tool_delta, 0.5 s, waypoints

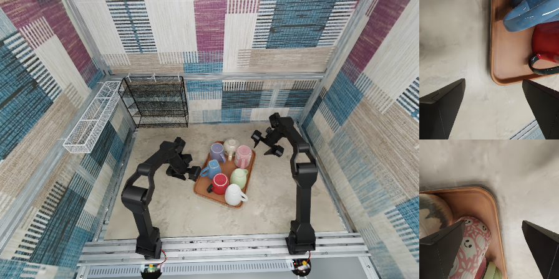R 268 823 594, -35 93 5, 80 33 -49, 65. L -124 827 418, 35 92 -15, 87 -38 -32, 64. Camera 897, -2 77 64, 100 2 0

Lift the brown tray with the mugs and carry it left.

R500503488500499500516 L499498488501499500516
